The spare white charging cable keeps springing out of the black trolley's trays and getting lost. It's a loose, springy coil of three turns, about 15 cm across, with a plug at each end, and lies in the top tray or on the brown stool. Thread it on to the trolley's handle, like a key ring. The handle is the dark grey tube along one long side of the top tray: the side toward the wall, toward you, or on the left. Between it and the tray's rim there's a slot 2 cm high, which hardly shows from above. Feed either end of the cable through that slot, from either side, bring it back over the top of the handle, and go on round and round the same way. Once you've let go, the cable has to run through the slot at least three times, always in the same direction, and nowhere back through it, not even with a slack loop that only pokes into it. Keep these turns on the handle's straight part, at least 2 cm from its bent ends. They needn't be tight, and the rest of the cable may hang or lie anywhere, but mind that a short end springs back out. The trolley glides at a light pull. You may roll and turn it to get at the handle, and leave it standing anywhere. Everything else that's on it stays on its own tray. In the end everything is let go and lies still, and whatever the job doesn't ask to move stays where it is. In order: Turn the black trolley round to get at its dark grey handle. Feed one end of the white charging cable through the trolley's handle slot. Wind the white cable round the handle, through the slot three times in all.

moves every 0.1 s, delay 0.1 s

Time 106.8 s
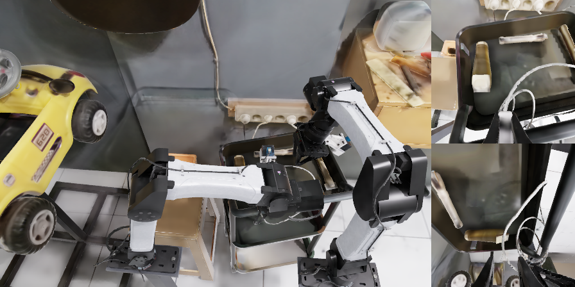C552 R548681373471596495504497400029 L524684358499574567600502499013

R491514503505506505500
R491511503504504504500
R492509501503503504500
R492507499502502503500
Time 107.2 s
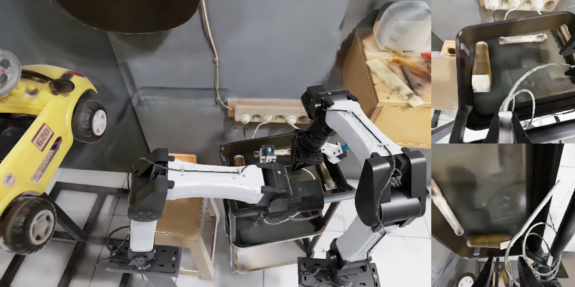C552 R546686374469595499500499400029 L524684358499574567600502499013

R493506497502501503500
R494505497502501503500
R495506496501501503500
R495505496501501503500
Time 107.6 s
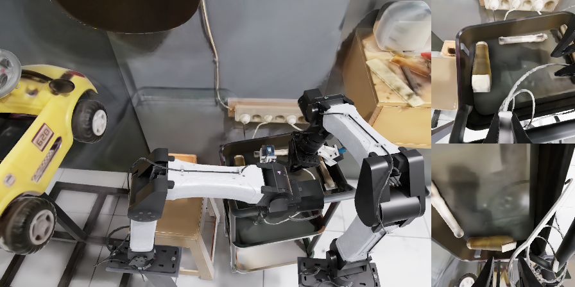C552 R545689374469595500499500400029 L524684358499574567600502499013

R495503496
R496501495
R497499495
R497499494
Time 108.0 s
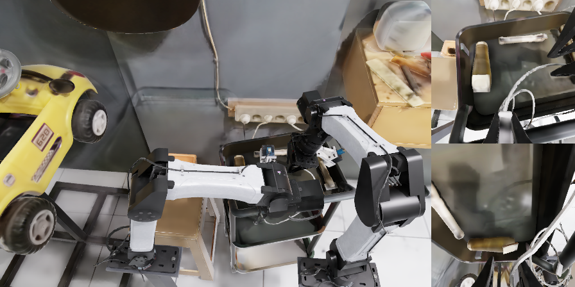C552 R544690375469595501498501400029 L524684358499574567600502499013

R497499493
R497498493
R498498494
R498498497
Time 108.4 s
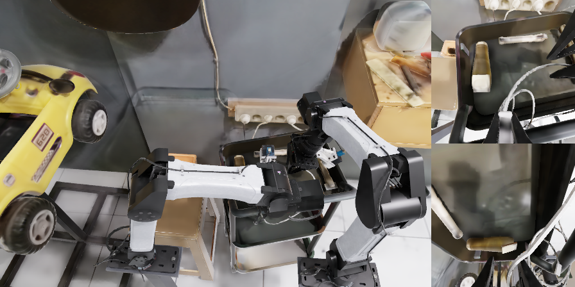C552 R544690374467594501498501400029 L524684358499574567600502499013

R499499498
hold
hold
hold
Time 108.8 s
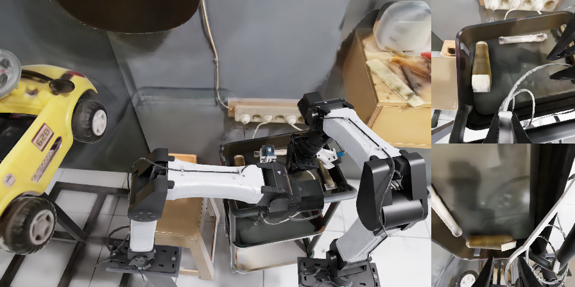C552 R544690373466594501498501400029 L524684358499574567600502499013

R501501500500500500471
R500501500500500500471
R500500500500500500488
hold
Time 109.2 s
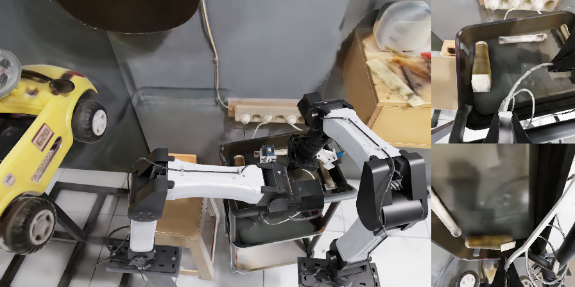C552 R544690373466594501498500400003 L524684358499574567600502499013

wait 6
L500500500500500500524
L500500500500500500524
L500500500500500500518
hold
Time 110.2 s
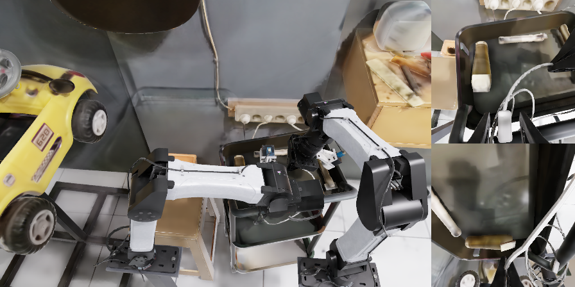C552 R544690373466594501498500400003 L524684358499574567600502499035

hold
hold
L500492492
L500483483
L498476476
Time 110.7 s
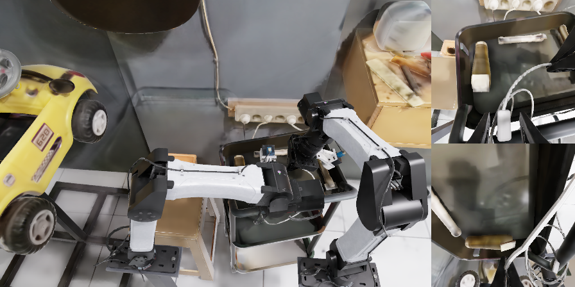C552 R544690373466594501498500400003 L525682356501574567600500498035

L495476474
L490487483500499504500
L488498493501498506500
L489507499501498507500
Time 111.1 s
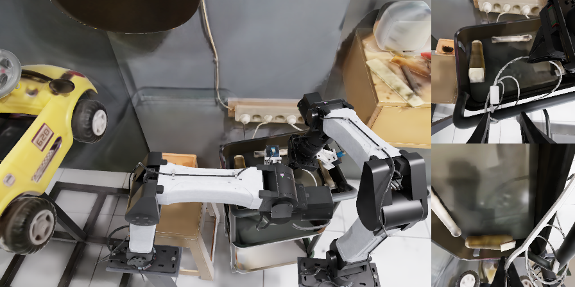C552 R544690373466594501498500400003 L526674349505575566600497496035

L492507501501498506500
L494507502501498505500
L495507502501499504500
L497507501501499504500
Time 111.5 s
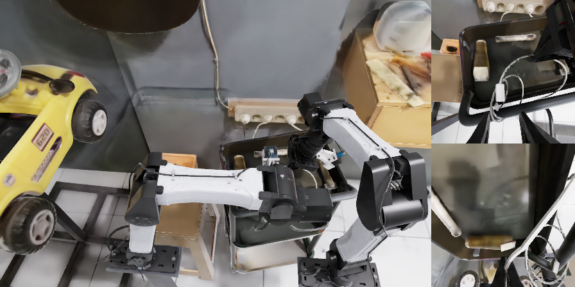C552 R544690373466594501498500400003 L525674349503575567600499498035

L498506501501500503500
L498506501501500503500
L499503501
L499502501
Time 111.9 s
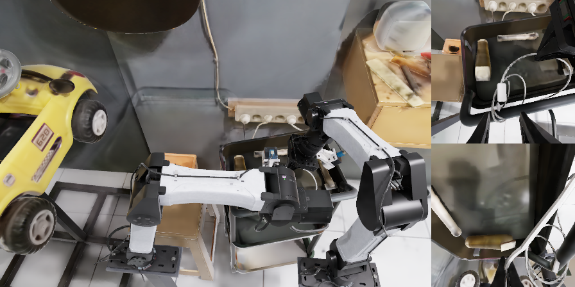C552 R544690373466594501498501400003 L524675349501575567600500498035

L499502501
L499501501
hold
hold
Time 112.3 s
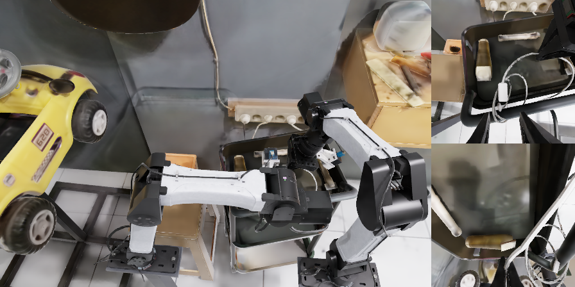C552 R544690373466594501498501400003 L524676349500574567600501498035

hold
L486496503501505500500
L472492505502510499500
L462485507503515497500
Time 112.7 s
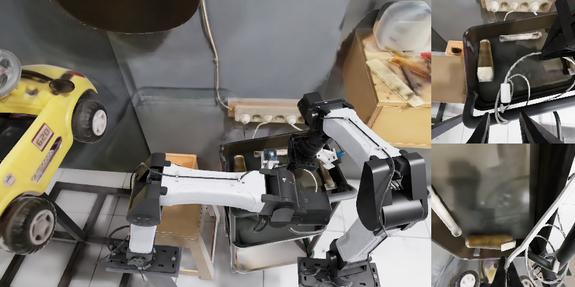C552 R544690373466594501498501400003 L519679349498574568600507495035

L476476506503513492500
R500498496502494499498 L481474510504515491500
R500497493504488498498 L480480512504517494500
R500495490505485498498 L475486513504518496500
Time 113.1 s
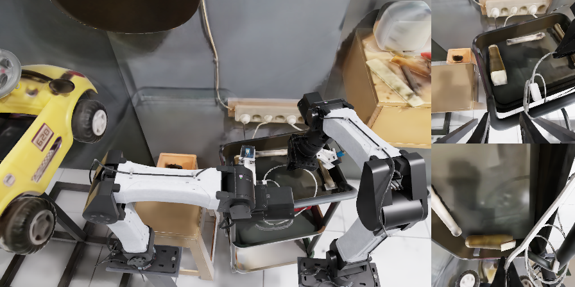C552 R543689373466594502501502400003 L507674352510572569598505482035

R501494486506480497498 L480481518503522495500
R502494482507477495498 L487481521502526495500
R503495479507474494498 L498486525500530496500
R503496477506472494498 L508488526498534497500
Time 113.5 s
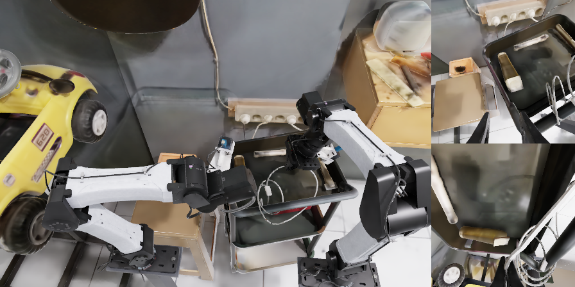C552 R542685371467594505521512403003 L494671360520570568594505467035

R505498476505472494498 L522490526498538496500
R505500476505471493498 L530490525498541495500
R505501476505471493498 L536489524500543493500
R505501475504471493498 L538486525501544491500
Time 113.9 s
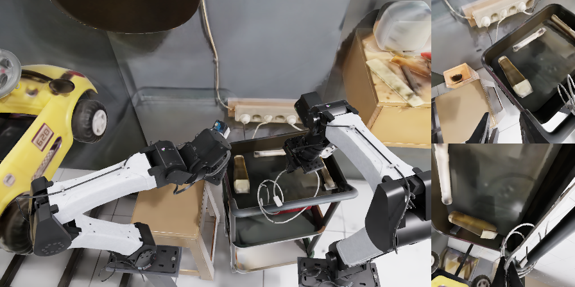C552 R542682366470595505546519413003 L493673371533576556584504446035

R505502475504471493498 L541485525503544489500
R505503475504471493498 L542481525505544487500
R505504474504471492498 L545474525507543484500
R506504474504471492498 L547467526510543482500
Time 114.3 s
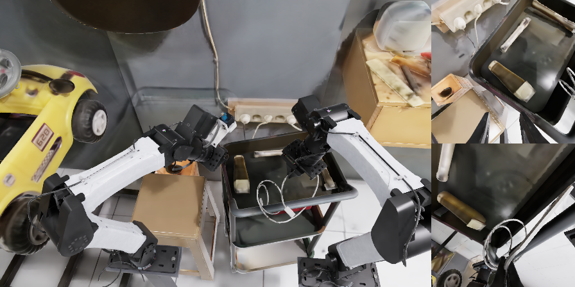C552 R542680361473596505568523431003 L497679381547580537564498423035

R506505475503471492498 L550468524510542482500
R507506476503471492498 L550471522510541483500
R506507476503471492498 L552474517510540484500
R506507475503471492498 L552477515509539485500
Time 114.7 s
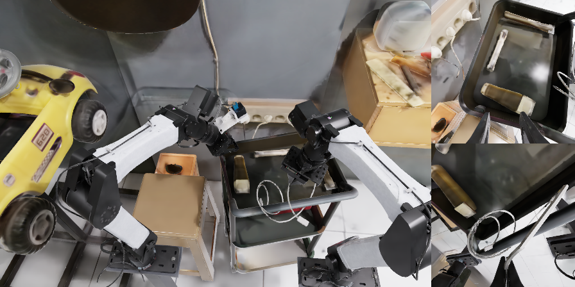C552 R541679355476597505586523454003 L507679389561577519536494407035

R506507475503471492498 L554480510508538486500
R506507475502471491498 L554484506505537487500
R506508475502471491498 L553487502504536487500
R507509475502471491498 L553489500502536487500
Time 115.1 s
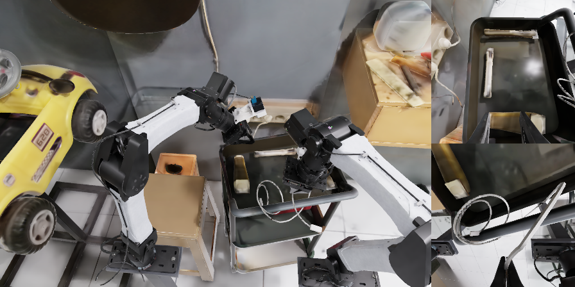C552 R541679348480598504596520481003 L521681396567574501507495400035

R507510475501471491498 L553490496501536485500
R507510476501472491498 L552490496500535484500
R507510476501472491498 L550491494499534482500
R507511476501472491498 L549491494498533481500
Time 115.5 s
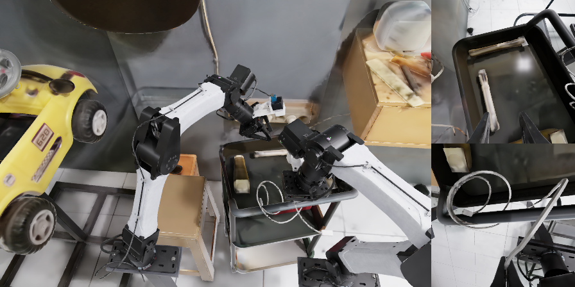C552 R540679341485599503598515509003 L536685400568570480477495403035

R508511476501472491498 L533488489497525483500
R508511477501472490498 L518485484497517486500
R508512478500472490498 L505480481496511489500
R508512479500472490498 L506475487498507489500
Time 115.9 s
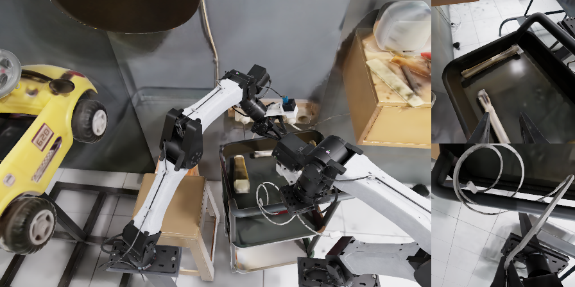C552 R540680335489599503592509538003 L542688400568566467461495408035

R508513480500473491498 L508475491499506489500
R508513481500473491498 L509476494499505488500
R508514483500473492498 L509478495499504489500
R508515484500472492498 L507485495498503492500
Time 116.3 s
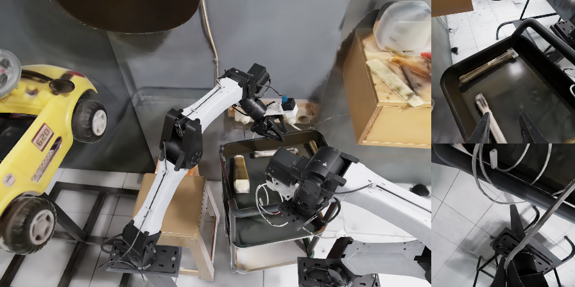C552 R539682329493600502578504562003 L543685399570562465457497410035

R508517485500472492498 L505490497499502495500
R507517486500472492498 L503493498500501496500
R507519489500472493498 L502497499
R506520491499472493498
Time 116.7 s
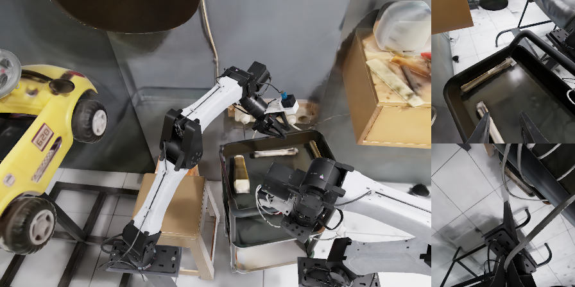C552 R540686324498600501558500581003 L544682398572558463456498410035

R505521492499471494498
R503521493500470495498
R503521494500472496498
R503519496500475497498
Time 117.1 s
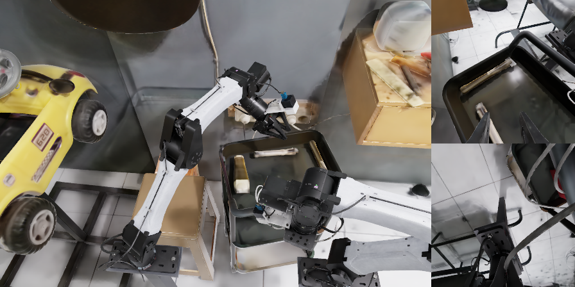C552 R541691321502600501534499594003 L544682398572558463455498411035

R503517497500479497498
R502513498500485497498 L499498500
R503512498499486497498 L499498500
R503513498499486497498 L499498500
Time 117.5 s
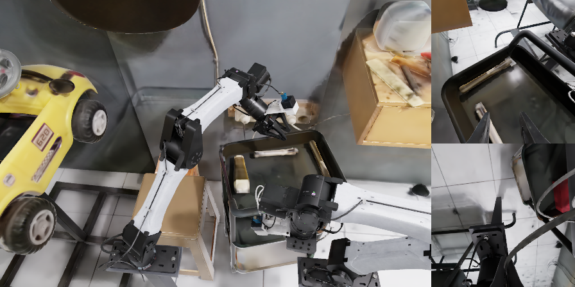C552 R540693321502600502518498598003 L544683398572558462455497411035

R504515496499484496498 L499496500
R504516496499484496498 L499496501
R504512497499488497498 L499497501
R504510498499493497498 L500498501
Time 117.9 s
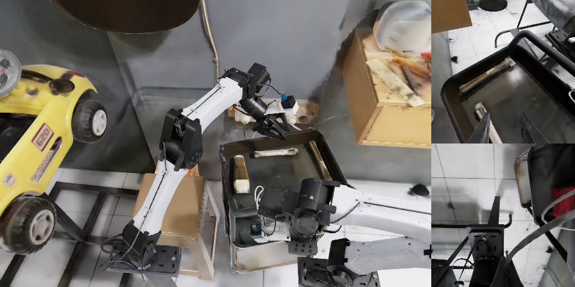C552 R540696320502600502505498600003 L544682398572558463455498411035

R504508499499496497498
R505507498499497497498
R505507498499498497498
R506507498499498496498
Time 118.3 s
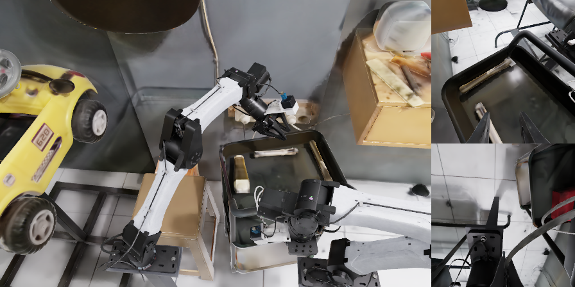C552 R540696320502600502502498600003 L544682398572558463455498411035

R505506498499499497498
R503504499
R501502500
R500501500
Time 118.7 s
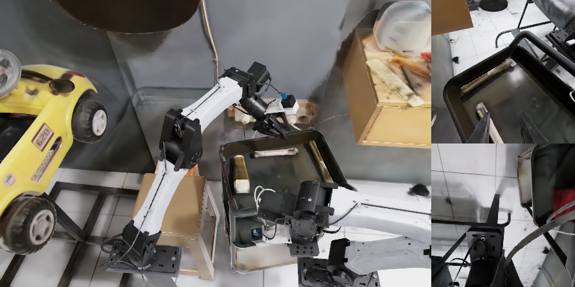C552 R541697320504600501501499600003 L544682398572558463455499410035

hold
hold
hold
R500512505502498504498 L503507490501504502500
R500524511504496507498 L506512481502508504500
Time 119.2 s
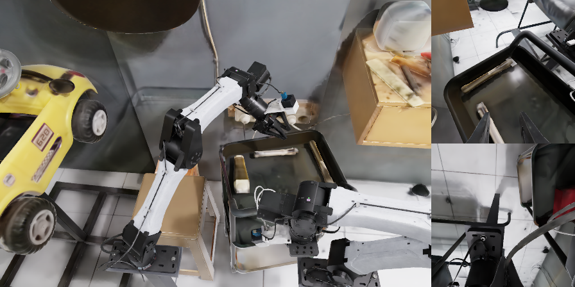C552 R541698320504600501500499600003 L544682398572559463456499410035

R501523517504490508498 L509517472503511505500
R499513523505485509498 L510522468504513506500
R497500526504479508498 L508529468503514508500
R500495525503475506498 L506532471503514509500
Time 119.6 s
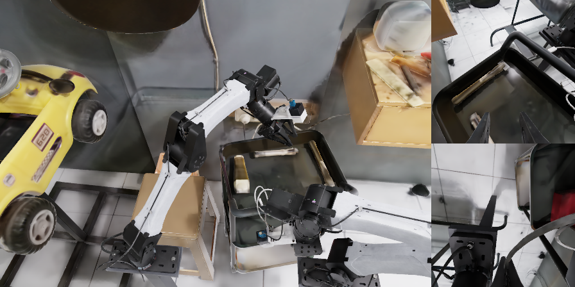C552 R544705325499600504493496600003 L549683389566563459446502416035

R503493523501473504498 L505535472503514509500
R503492522500471503498 L504539472502513510500
R498492515500477504498 L500535480500510509500
R497492515501478504498 L500533482500509508500
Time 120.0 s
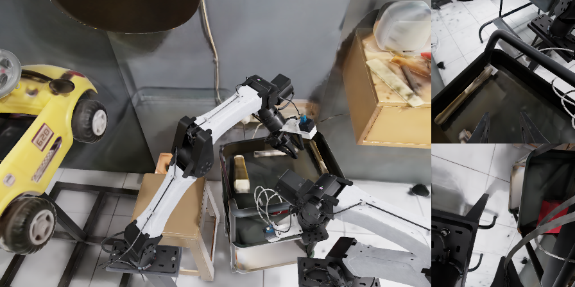C552 R547704332498600505473495596003 L552687380557568454435503424035

R498494514500480504498 L501530484501509507500
R500494516500482504498 L501529483501509507500
R497494512500486504498 L499527488500506506500
R495493510501488504498 L499527487499506506500
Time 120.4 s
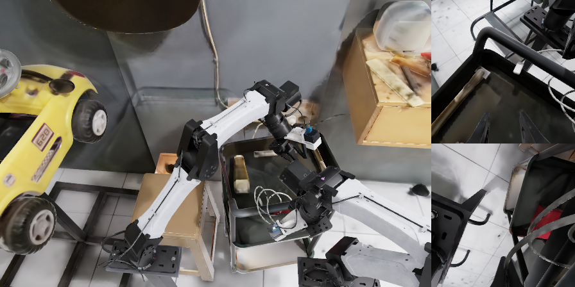C552 R549704336497600503458496591003 L553690376552572453430504429035

R495493510501489504498 L498527489498505507500
R497493511501491504498 L498526490498505506500
R497493511501492504498 L499526489498506507500
R497494510500492504498 L499526489498506506500
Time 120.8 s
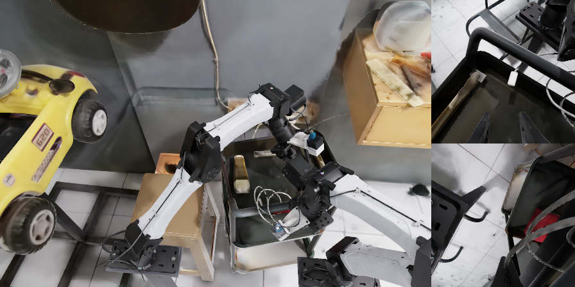C552 R550705338497600503450497586003 L554691373549573452428503431035

R496494509500493504498 L499525489498505506500
R496494509501493504498 L496525489498505507500
R495494507501495504498 L496524492497504506500
R495493505501497504498 L495523494497503506500
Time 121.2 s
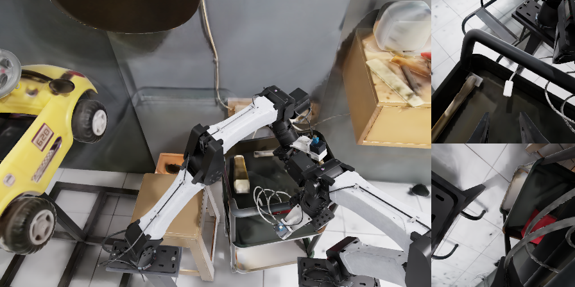C552 R550705339497600502444497583003 L555692371546575452425503434035

R495493504500499504498 L495522496497502505500
R495493504500500504498 L495521497497502505500
R495494504500500504498 L496520496497502505500
R494494503500500503498 L496520497497502505500
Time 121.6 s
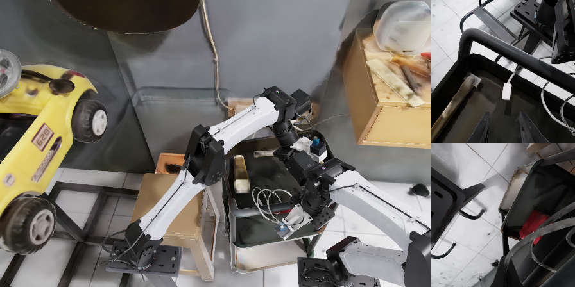C552 R550704340496600502443496582003 L555693371545575451425503434035

R495495502 L496518497497501504500
R497497500 L497512498498501503500
L498504498
hold
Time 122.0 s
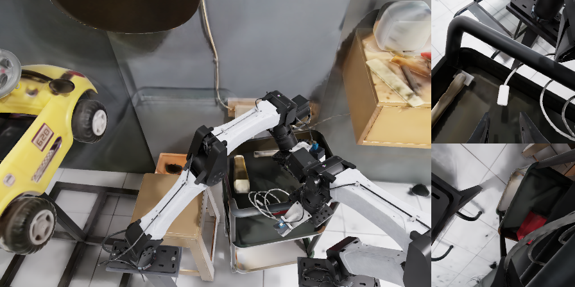C552 R549703341494600503443494582003 L553698370541575449424498435035

hold
hold
hold
L504507495500496500500
L508513492500493500500
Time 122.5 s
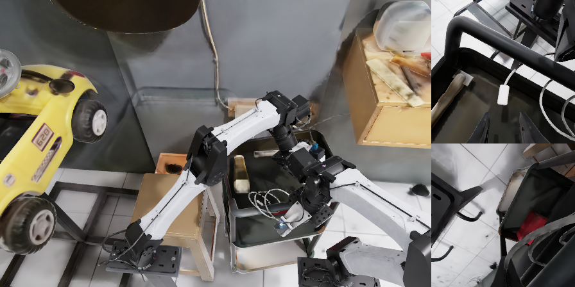C552 R549703340494600502443495582003 L553699370541575449424497435035

L510511491501491499500
L517495497505493494500
L520483503506494491500
L518481504506495491500
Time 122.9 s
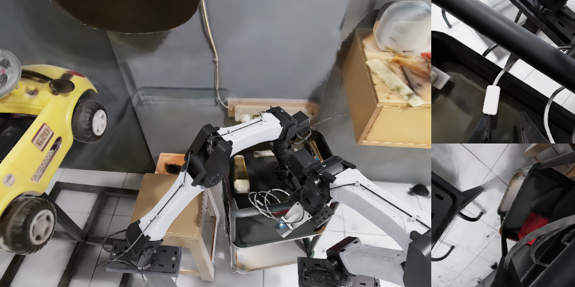C552 R549703340494600501443495582003 L554709365539576448427491432035

L513485502504496493500
L510488500503497495500
L510486500503498495500
L509487499503498495500
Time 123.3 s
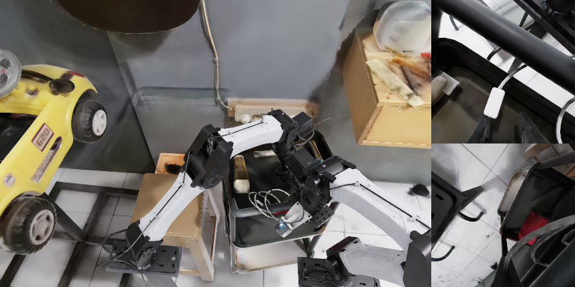C552 R549703340494600501443495582003 L557710365542576450428494431035

L508489499502498496500
L506489499502498496500
L506485501502498496500
L504485501502498496500
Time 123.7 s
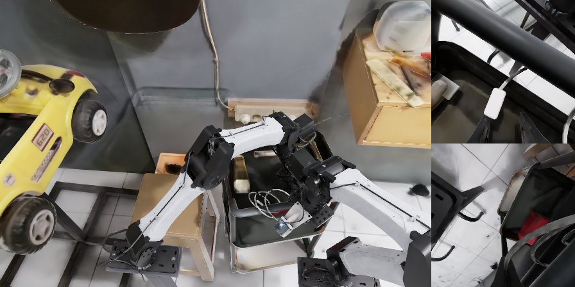C552 R549703340494600501443495582003 L558711364542576450428495431035

L504483501502498496500
L504484501502498496500
L504482501502498496500
L504483501502499496500
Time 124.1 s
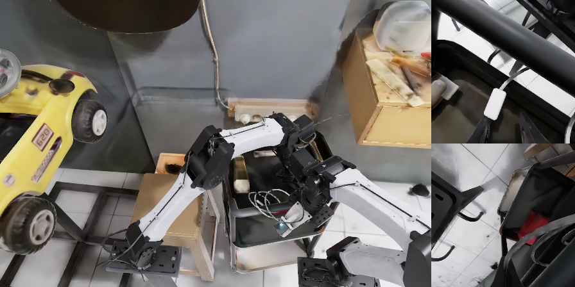C552 R549703340494600502443495582003 L558710364543576451429495430035

L503486501502499497500
L501494500
hold
L499504500
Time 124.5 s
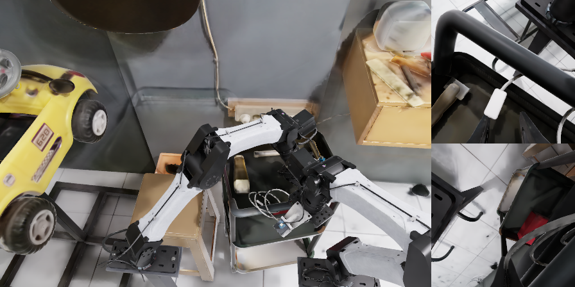C552 R549703340494600502443495582003 L559706364546575453429499429035

L499504500
L499503500
L499503500
L500503500
L500503500
L500503500
L500503500
L500503500
L500503500
L500503500
L500502500
L500502500
L500502500
L500503500
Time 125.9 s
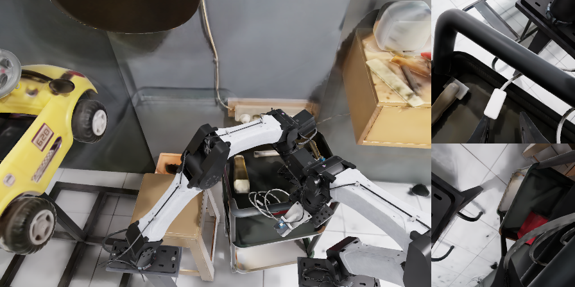C552 R549703340494600502443495582002 L559706364546575453429499429035

L500503500
hold
hold
hold
